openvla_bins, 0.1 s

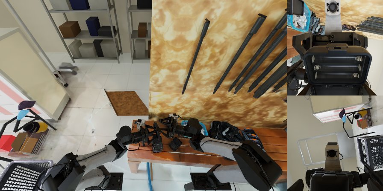R 103 186 704, -96 -16 24, 2 80 60, 87. L 73 213 654, 97 -15 18, -1 -80 -60, 61. Camera 854, -2 -67 -74

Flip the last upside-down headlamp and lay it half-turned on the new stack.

134 126 129 128 131 132 234 129 130 129 128 121 138 136
